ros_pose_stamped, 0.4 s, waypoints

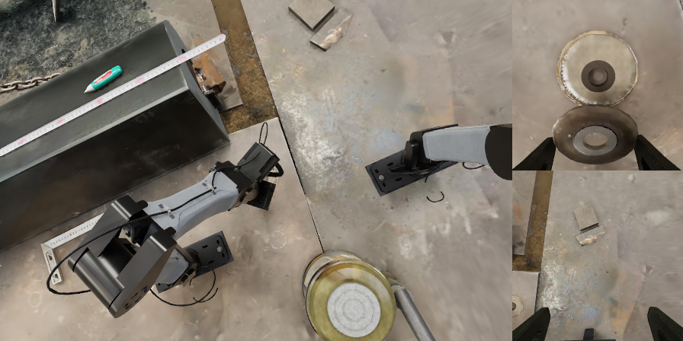R 271 -349 415, 48 -2 -88, -3 -100 1, 92. L 103 86 61, 1 0 -100, -67 -74 0, 73. Camera -3 -10 855, 19 8 -98, -40 -90 -15
right_pose: {position: {x: 0.2710, y: -0.3486, z: 0.4149}, orientation: {x: 0.969, y: -0.013, z: 0.248, w: 0.007}}
right_gripper: {position: 0.0922}
left_pose: {position: {x: 0.1034, y: 0.0863, z: 0.0612}, orientation: {x: -0.934, y: 0.358, z: -0.003, w: 0.001}}
left_gripper: {position: 0.0733}

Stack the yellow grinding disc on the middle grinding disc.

right_pose: {position: {x: 0.2711, y: -0.3486, z: 0.4150}, orientation: {x: 0.968, y: -0.013, z: 0.249, w: 0.007}}
left_pose: {position: {x: 0.1056, y: 0.0800, z: 0.0629}, orientation: {x: -0.934, y: 0.357, z: -0.007, w: -0.005}}
left_gripper: {position: 0.0322}
